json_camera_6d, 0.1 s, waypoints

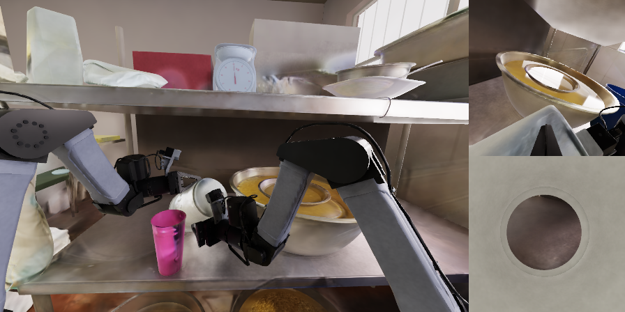R -93 215 561, -66 5 75, 74 -11 66, 86. L -123 77 564, 92 -11 38, 36 -16 -92, 0. Camera 391, 3 -98 -19
{"right": {"position": [-0.093, 0.215, 0.561], "rotation": [-0.117, -0.993, -0.034, 0.739, -0.110, 0.664], "gripper": 0.086}, "left": {"position": [-0.123, 0.077, 0.564], "rotation": [-0.162, -0.982, 0.102, 0.365, -0.156, -0.918], "gripper": 0.000}}

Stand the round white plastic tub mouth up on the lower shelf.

{"right": {"position": [-0.093, 0.211, 0.559], "rotation": [-0.108, -0.993, -0.049, 0.729, -0.112, 0.676], "gripper": 0.086}, "left": {"position": [-0.123, 0.081, 0.565], "rotation": [-0.157, -0.980, 0.123, 0.358, -0.173, -0.918], "gripper": 0.000}}
